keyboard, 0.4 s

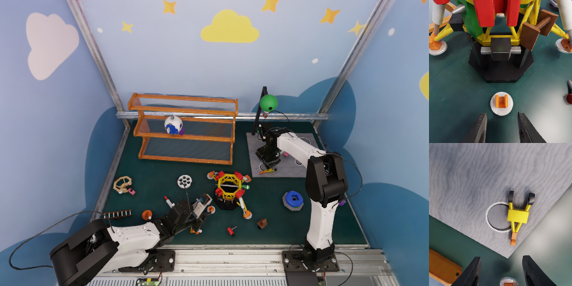R 260 802 542, 3 99 16, 50 13 -86, 46. L -19 832 319, 63 56 54, 65 0 -76, 37. Camera 882, 2 77 64, 100 -2 0

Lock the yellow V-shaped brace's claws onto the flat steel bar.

R> a2 f16 w1 k2 e1 x4
